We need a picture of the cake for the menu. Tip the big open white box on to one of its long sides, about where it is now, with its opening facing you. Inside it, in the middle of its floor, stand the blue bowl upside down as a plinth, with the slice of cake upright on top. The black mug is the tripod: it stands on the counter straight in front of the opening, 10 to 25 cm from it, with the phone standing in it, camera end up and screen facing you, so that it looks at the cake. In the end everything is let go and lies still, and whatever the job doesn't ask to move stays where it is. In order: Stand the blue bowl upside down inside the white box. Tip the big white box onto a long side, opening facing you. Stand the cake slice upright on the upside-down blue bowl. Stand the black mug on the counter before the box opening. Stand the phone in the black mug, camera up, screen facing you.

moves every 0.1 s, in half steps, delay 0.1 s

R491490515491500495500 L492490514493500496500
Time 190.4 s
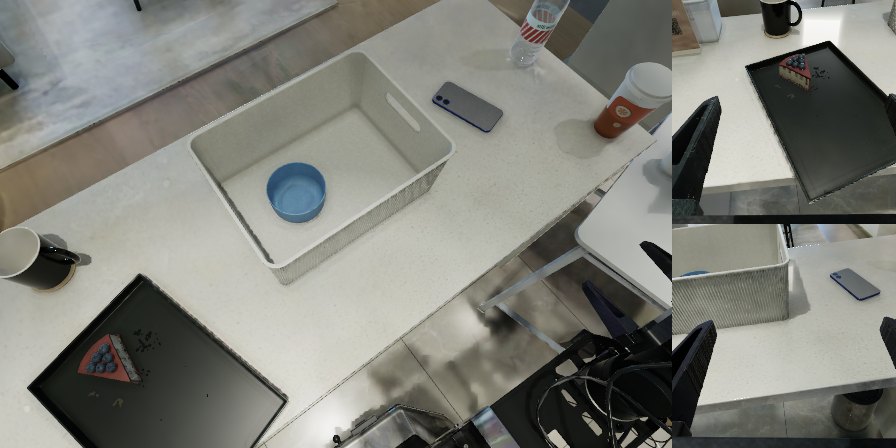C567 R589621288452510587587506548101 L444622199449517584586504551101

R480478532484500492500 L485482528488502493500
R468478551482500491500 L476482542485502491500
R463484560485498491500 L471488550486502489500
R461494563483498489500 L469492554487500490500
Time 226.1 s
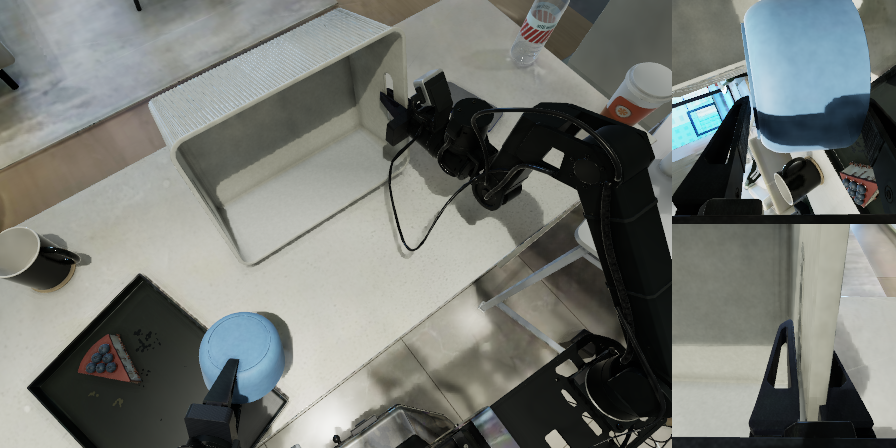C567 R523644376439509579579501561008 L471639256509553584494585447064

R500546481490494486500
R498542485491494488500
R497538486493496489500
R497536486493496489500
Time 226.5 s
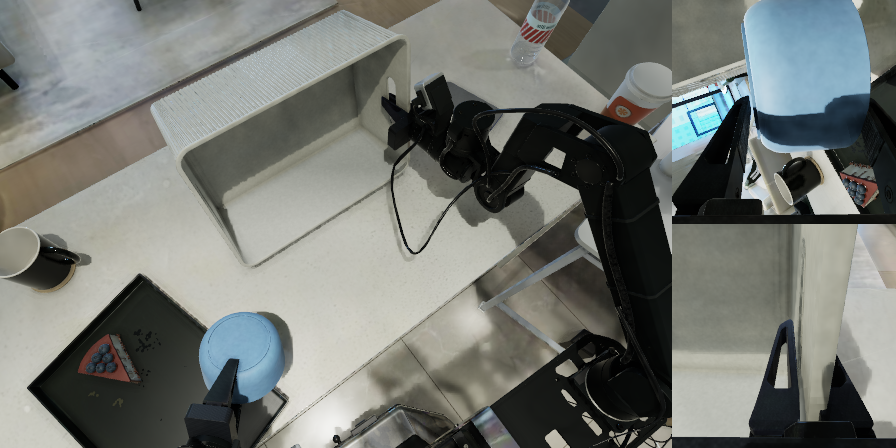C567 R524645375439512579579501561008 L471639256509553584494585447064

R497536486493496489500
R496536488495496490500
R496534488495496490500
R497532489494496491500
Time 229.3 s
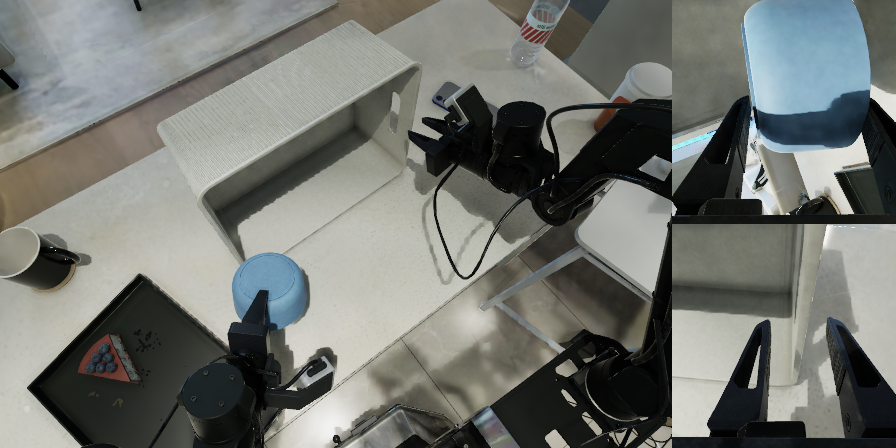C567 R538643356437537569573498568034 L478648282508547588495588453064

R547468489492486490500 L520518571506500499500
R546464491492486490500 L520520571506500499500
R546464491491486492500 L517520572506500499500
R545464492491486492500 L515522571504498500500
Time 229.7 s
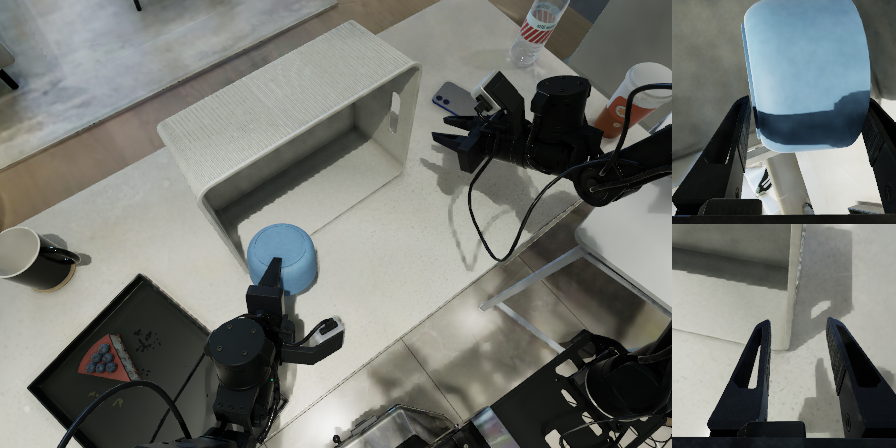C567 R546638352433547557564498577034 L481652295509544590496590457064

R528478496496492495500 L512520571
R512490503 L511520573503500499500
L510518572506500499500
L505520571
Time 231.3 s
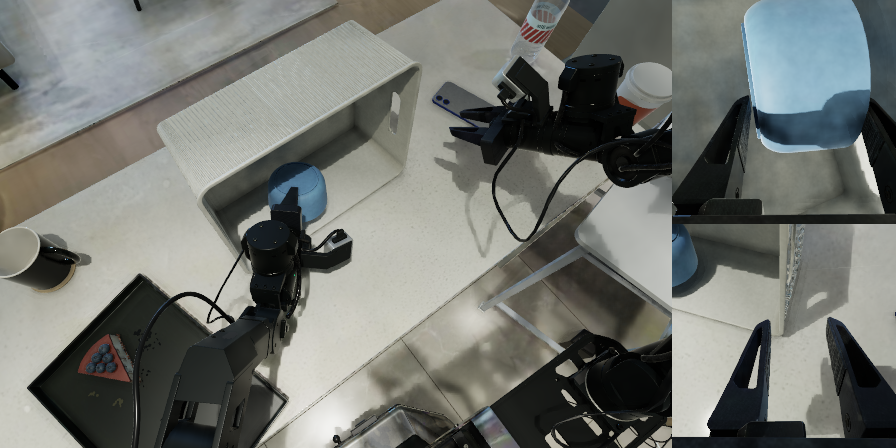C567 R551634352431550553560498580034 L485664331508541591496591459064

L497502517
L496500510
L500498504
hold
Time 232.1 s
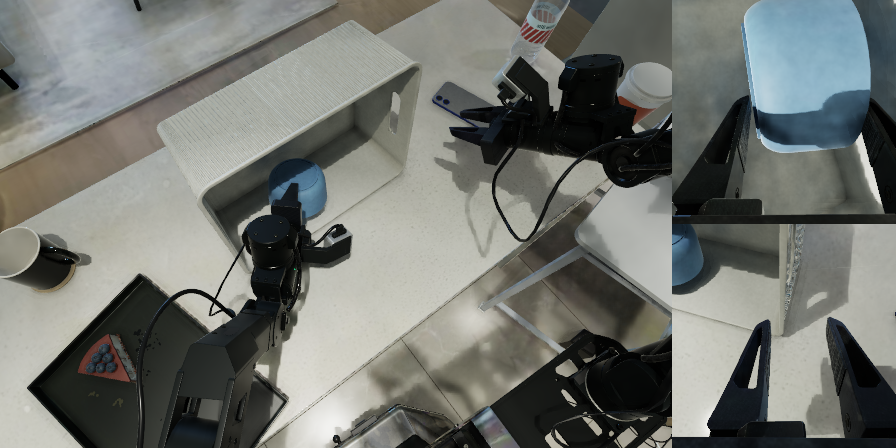C567 R551634352431550553560498580034 L484665333508541591496591459064

hold
L504506509
L508514514
L509518515
L508520510500502500500
L505516508
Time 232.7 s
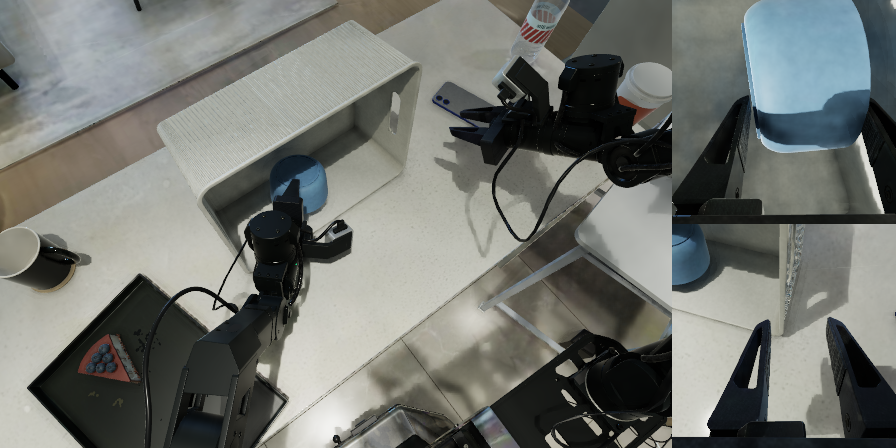C567 R551634352431550553560498580034 L485666336508540591496591460064

L504516505
L506514506
L507514504
L503512502
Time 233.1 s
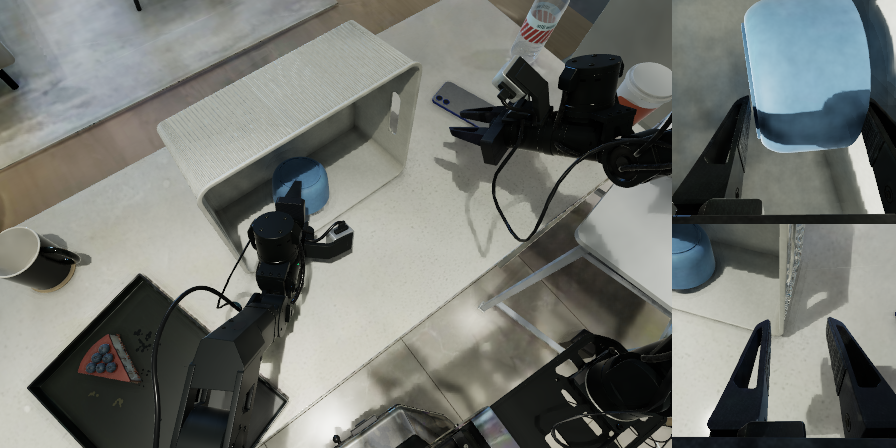C567 R551634352431550553560498580034 L485669337509540591496592460064

L502510501
L501510498
L502508497
L502508497
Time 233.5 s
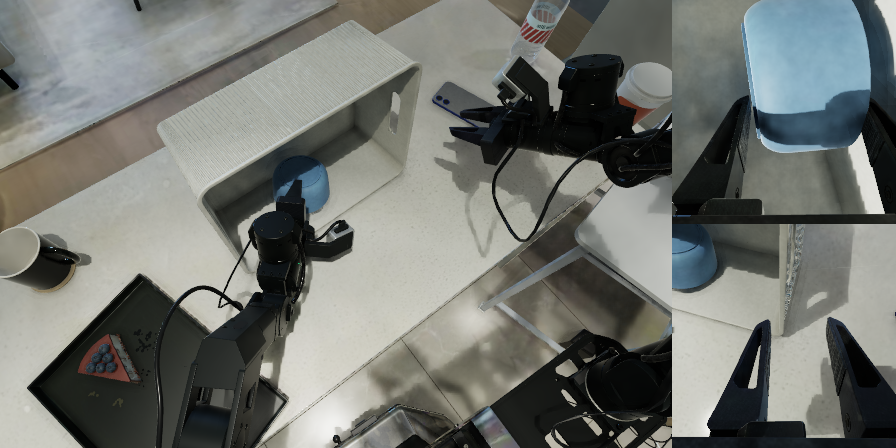C567 R551634352431550553560498580034 L485669337509539592496592461064

L501508498
L501506498
L502508497
L501506498
L501504498
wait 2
L502500501498500499514
L502498501498500499508
L500494500494500501511
L500484500494500501506
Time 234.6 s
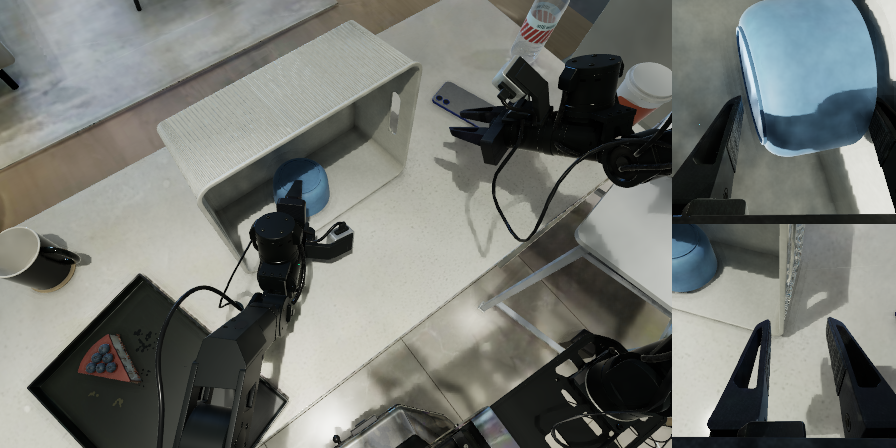C567 R551634352431550553560498580034 L486671337509541591496591459074

L501488491490500501500
L499490483488500500500
L496488472487500502500
L494484464487500502500
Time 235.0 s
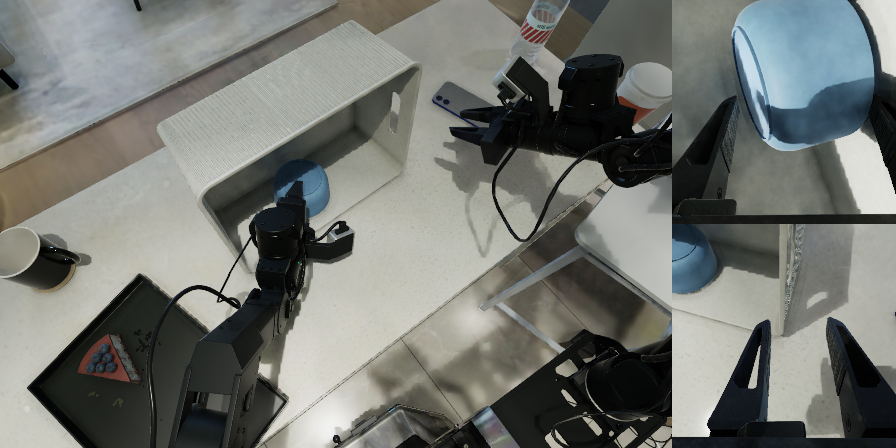C567 R551634352431550553560498580034 L486671334509548587495587452079

L496474457491494492500
L495466455495488485500
L494462445498484480500
L492458436498482477500
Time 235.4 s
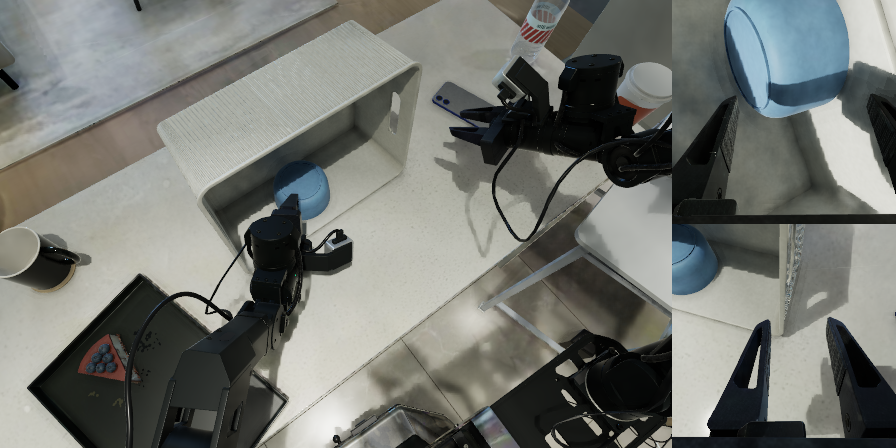C567 R551634352431550553560498580034 L485668325508554584504584446079

L495464447499488483500
L494462449500484481500
L490462440499478476500
L496472457500488486500
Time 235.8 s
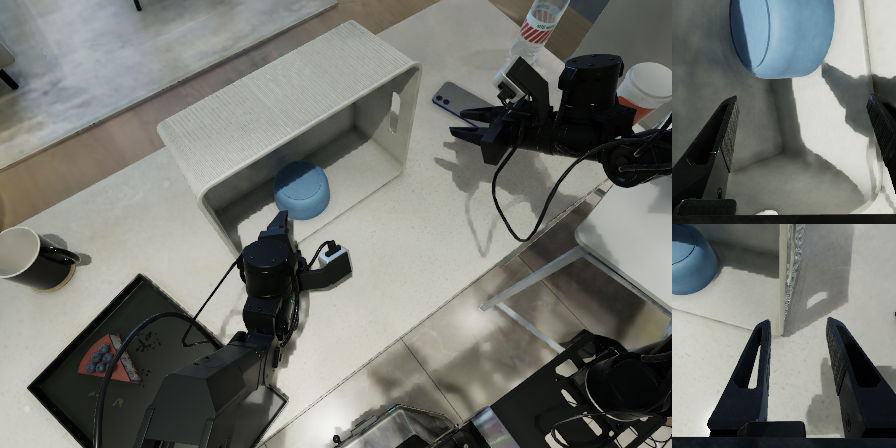C567 R551634352431550553560498580034 L483662314505555583524580446079

L494470464501484487500
L490472456502474482500
L490470451503472480500
L490470459503472480500
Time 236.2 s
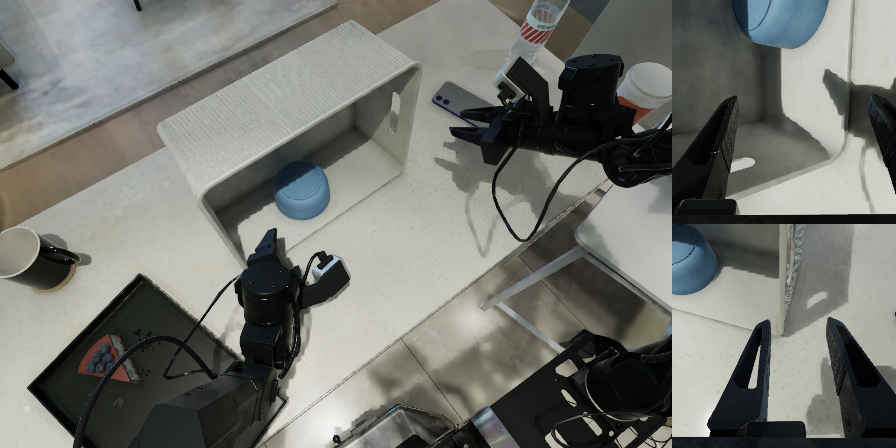C567 R551634352431550553560498580034 L481658306499555584542576450079

L489474460503470480500
L488474462504470482500
L491474461504470482500
L488474462504468482500
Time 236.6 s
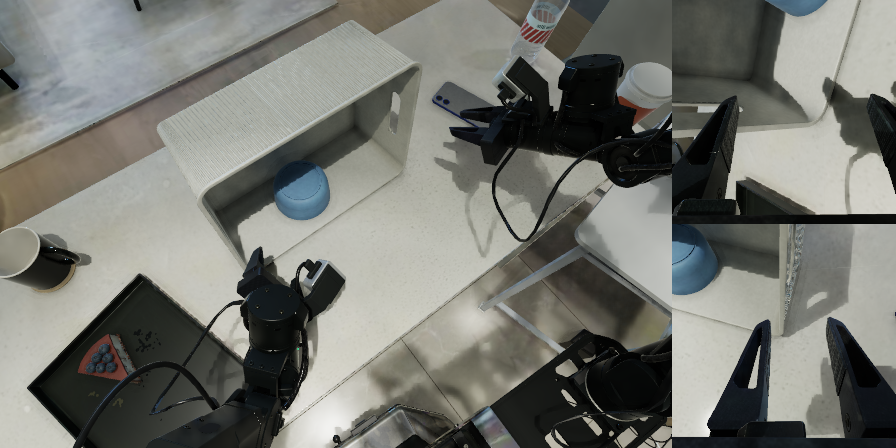C567 R551634352431550553560498580034 L479655298488555583562569464079

L491474461504470482500
L491478461502470482500
L486480461502470482500
L483480463504470482500
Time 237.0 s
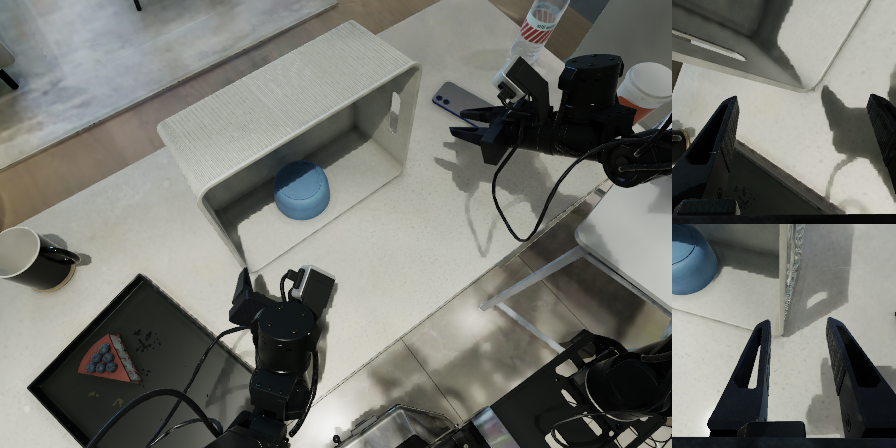C567 R551634352431550553560498580034 L476651290476555580578560482079

L474484465506470483500
L469486467506470483500
L459492468508470484494
L452492468509470485494
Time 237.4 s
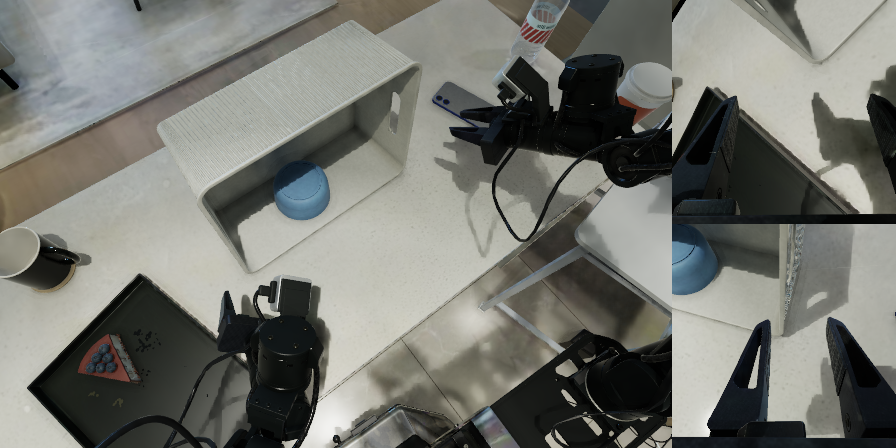C567 R551634352431550553560498580034 L471649283466556575587549502077

L442498469511468486491
L434498473513466487494
L429504475515468488500
L428506476514470490500
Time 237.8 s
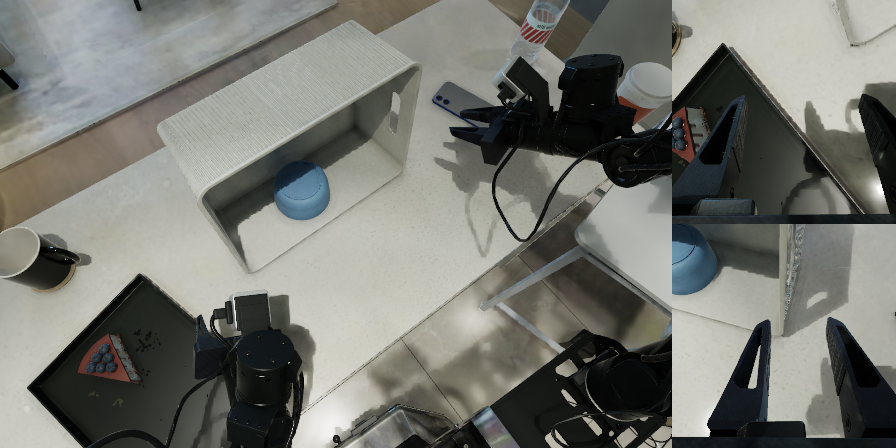C567 R551634352431550553560498580034 L460650277456555571589539525068

L447504483509478494500
L447506486510480495500
L437508484515476491500
L442512483510478492500
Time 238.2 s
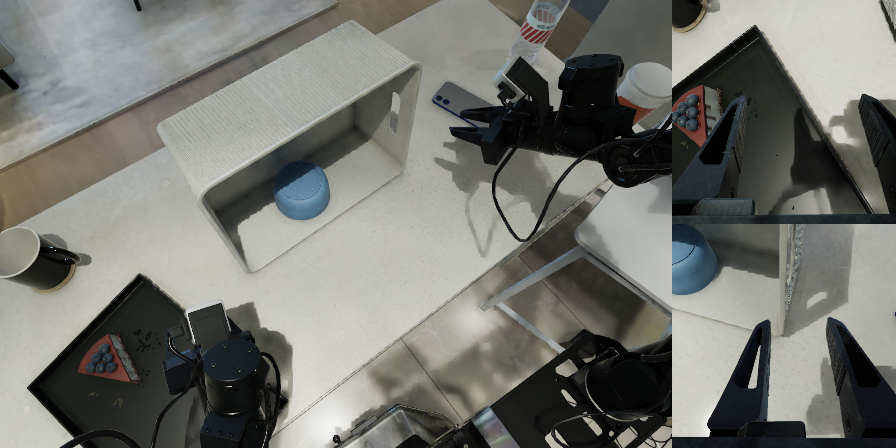C567 R551634352431550553560498580034 L449651274448552568585531542068

L442512483509478494500
L435510483512474491500
L442510483511478493500
L442510483510478495500
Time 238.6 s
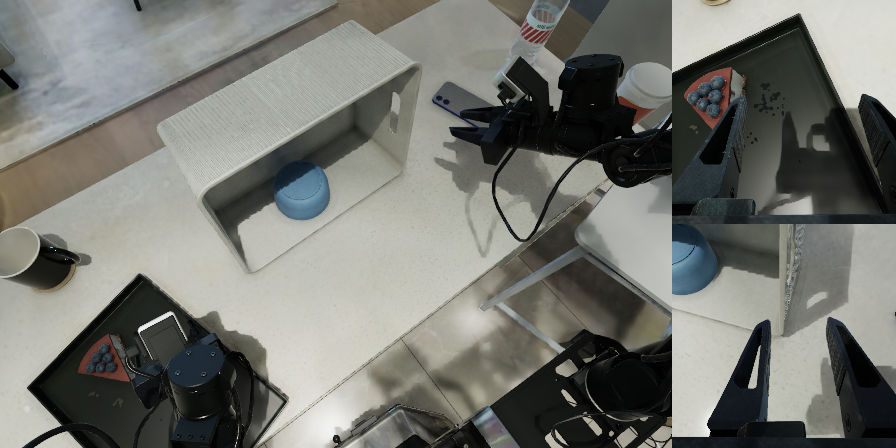C567 R551634352431550553560498580034 L437654271440550562579523558068

L435512483512476491500
L444510484510480492500
L442508483511478493500
L443508486511478493500
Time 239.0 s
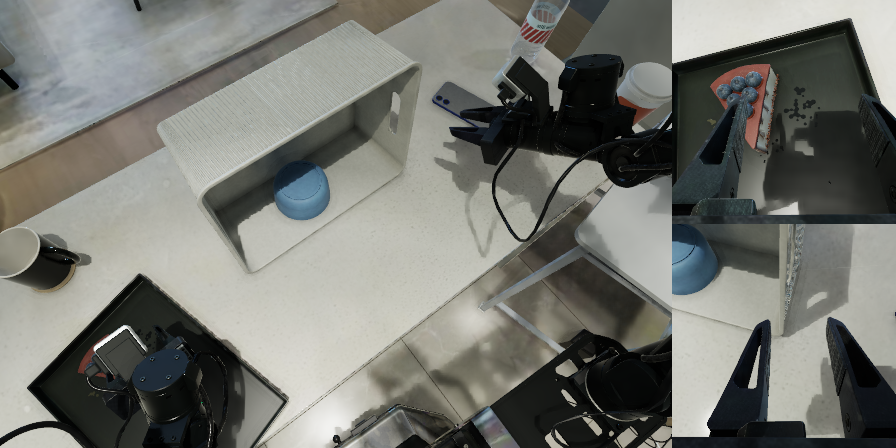C567 R551634352431550553560498580034 L426656268434549556570514570068

L446510485509480494500
L468504492507488497500
L474500496507490497500
L472502497508490495500
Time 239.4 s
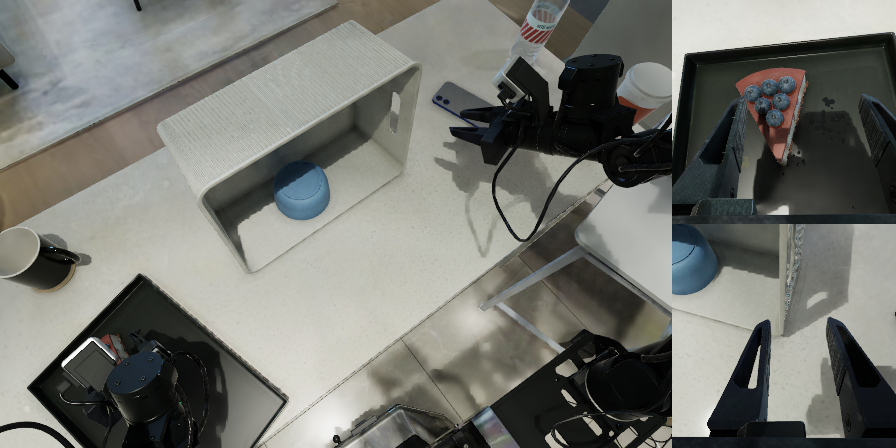C567 R551634352431550553560498580034 L418658265429549551562508578068

L470502495507490497500
L475500494507490497500
L480498497507492497500
L481498500506494499500
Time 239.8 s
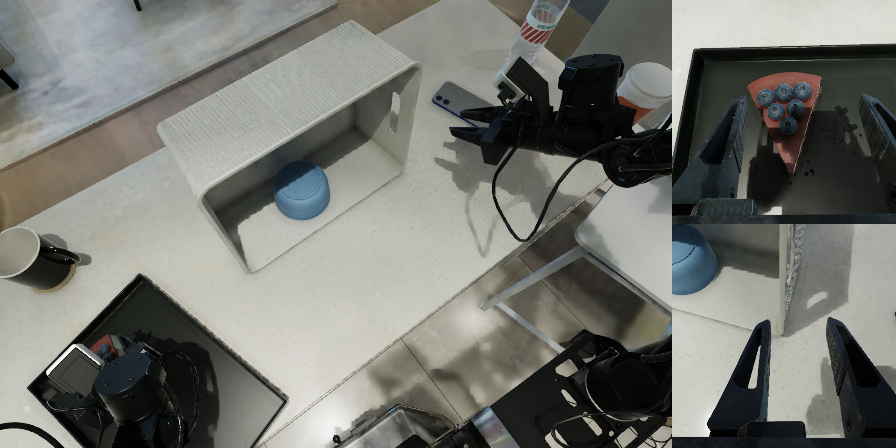C567 R551634352431550553560498580034 L414660264428550548557504582068

L481498500506494499500
L482498498506494499500
L484498499506494499500
L490496501504496498500
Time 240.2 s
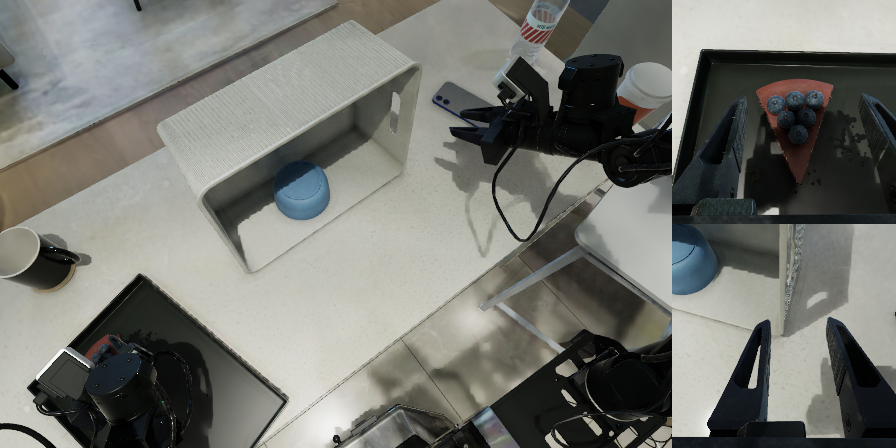C567 R551634352431550553560498580034 L411660263426549546554502584068

L493496503
L496494502
L496494502
L496494502
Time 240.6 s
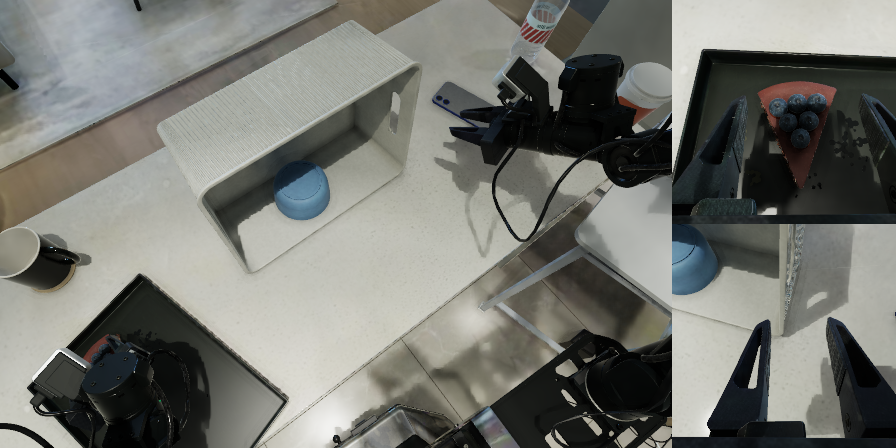C567 R551634352431550553560498580034 L410660263426550546554501584068

L499494502
L499494502
L499496502
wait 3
L493522503502498501500
L487544506502496501500
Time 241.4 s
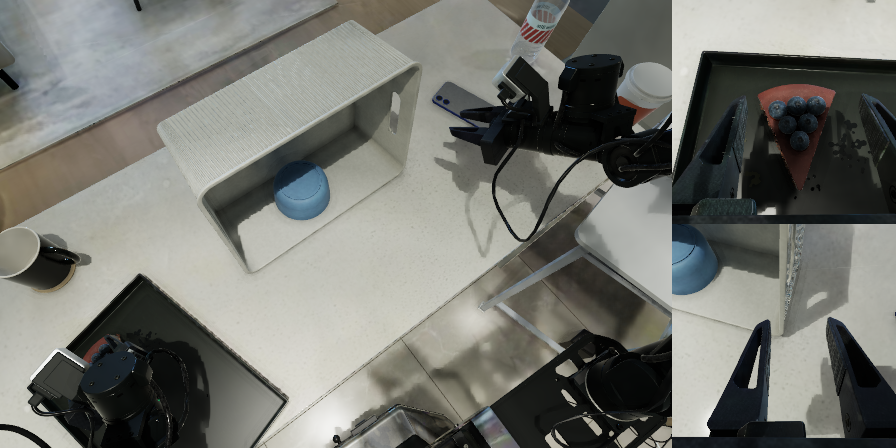C567 R551634352431550553560498580034 L410660264426549547553500585068

L490542501
L495540497
L496534502
L496542500
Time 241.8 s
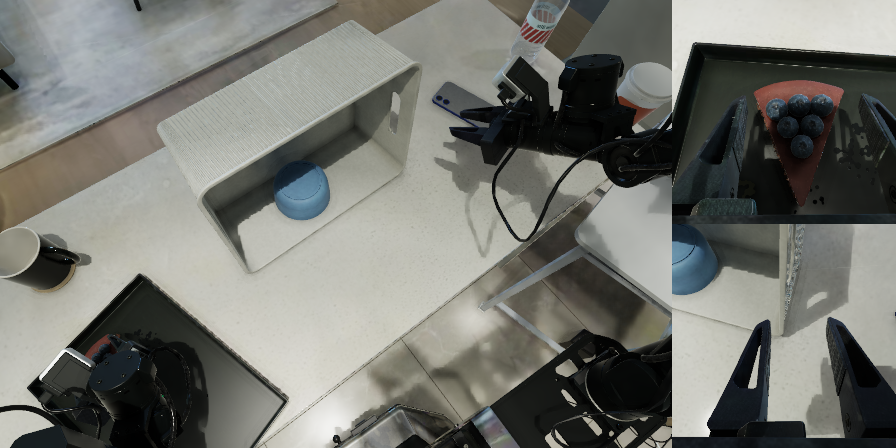C567 R551634352431550553560498580034 L408667264425548546552499585068

L497534498
L498524499
L499520502
L500520500
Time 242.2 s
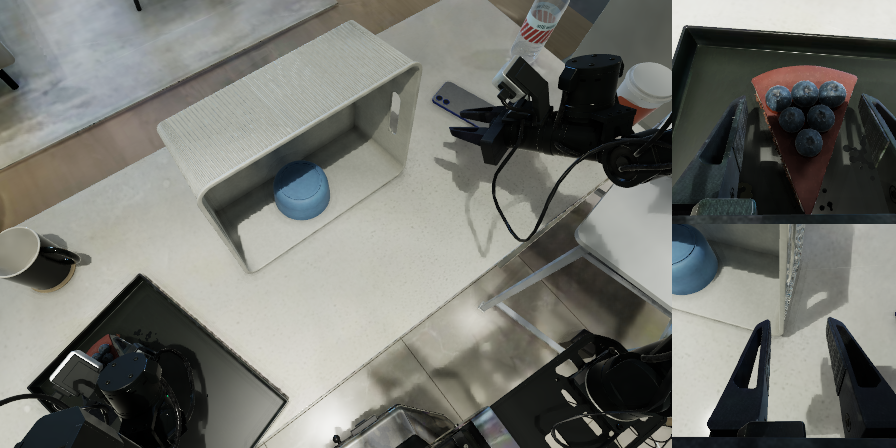C567 R551634352431550553560498580034 L407672264425548545552499586068

L500520500
L500520500
L500520500
L500518500
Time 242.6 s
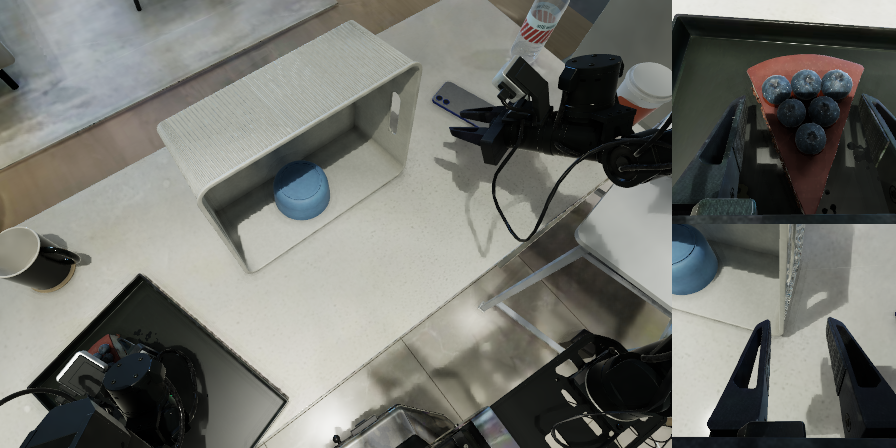C567 R551634352431550553560498580034 L407676264425548545552499586068

L500510500
L500504500
hold
hold
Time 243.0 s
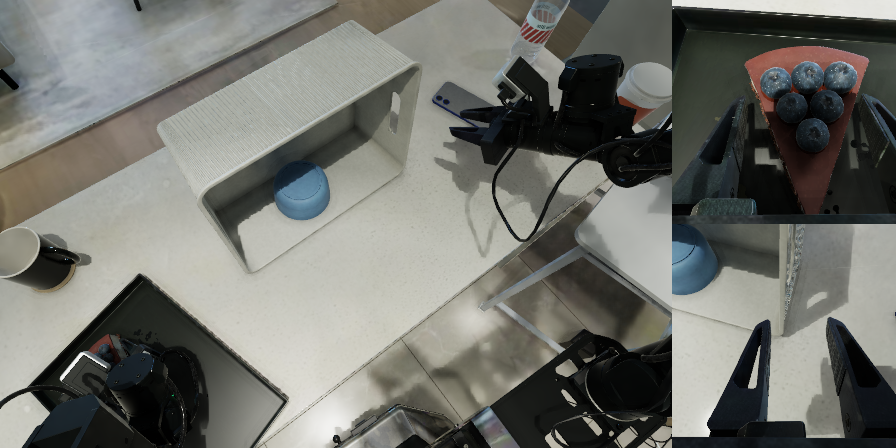C567 R551634352431550553560498580034 L407677264425549545552500586068

L498502499497500501495
L500502500498500499495
L500502500500500500494
L501502498500500500494
L501502498500498500494
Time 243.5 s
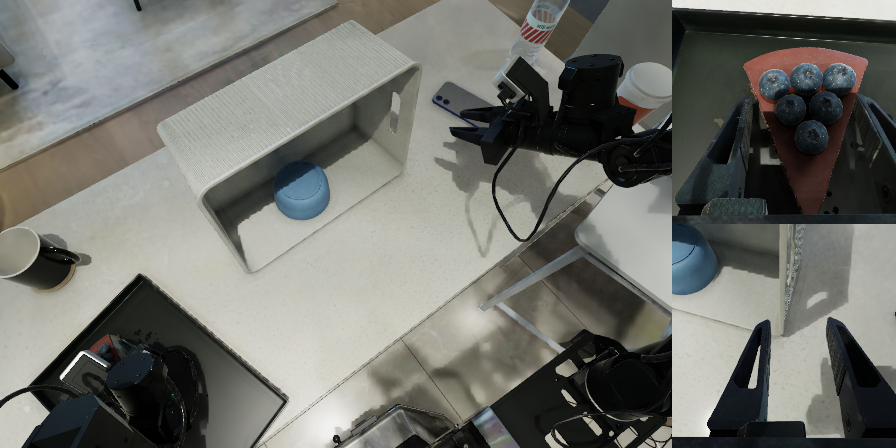C567 R551634352431550553560498580034 L407677265425549545552500586061

L501500498500498500494
L501500498500500500494
L500500500500500500494
L500500500500500500494
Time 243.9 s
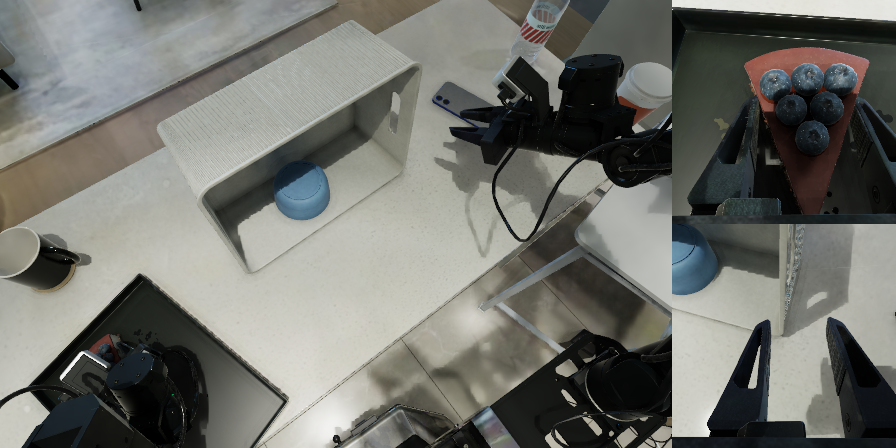C567 R551634352431550553560498580034 L407677265425549545552500586053

L500500500500500500494
L500500500500500500494
L500500500500500500494
L500500500500500500495
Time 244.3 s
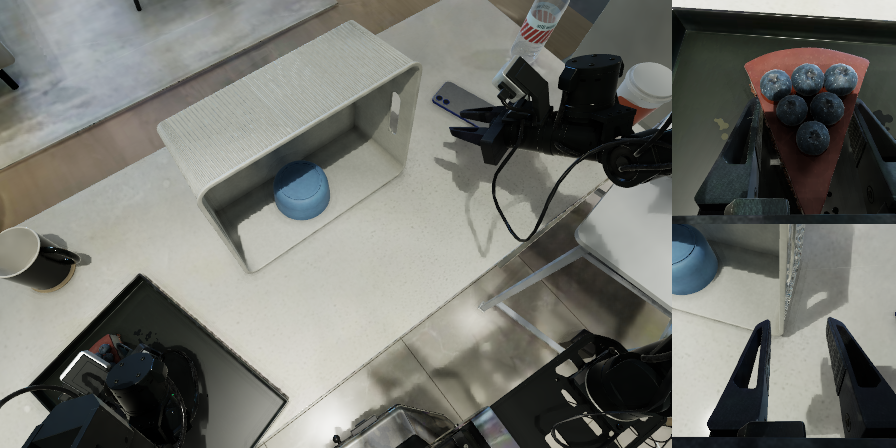C567 R551634352431550553560498580034 L407677265425549545552500586049

L500500500500500500495
L500500500500500500507
hold
hold
hold
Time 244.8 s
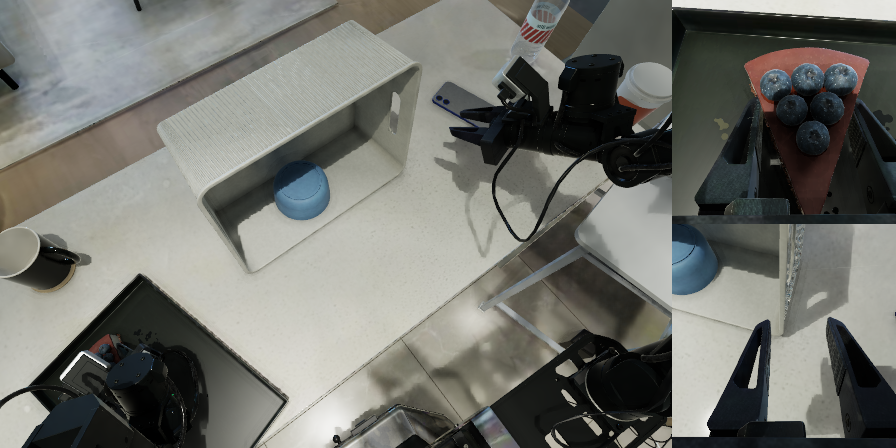C567 R551634352431550553560498580034 L407677265425549545552500586049

L506474501498504499500
L512448503497508498500
L526420511499514497500
L541408518502518497500
L557428521501520498500
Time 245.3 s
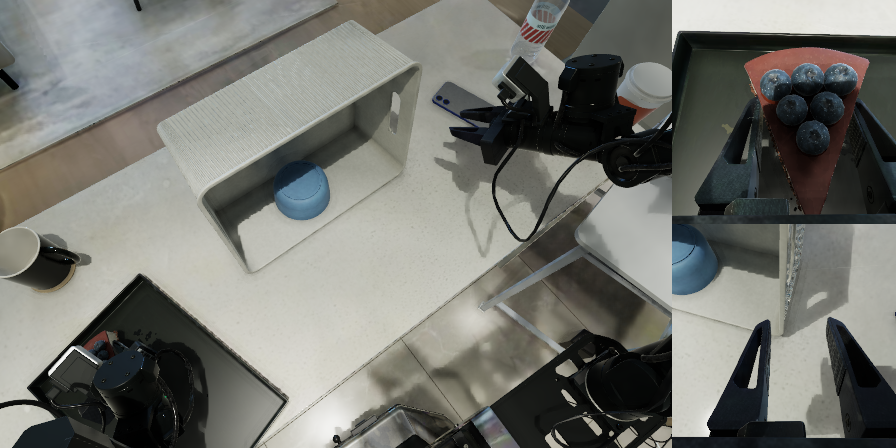C567 R551634352431550553560498580034 L410668265429551548557501582049

L565450521501522498500
L559474515498518499500
L559482515498518499500
L567484520500520500500
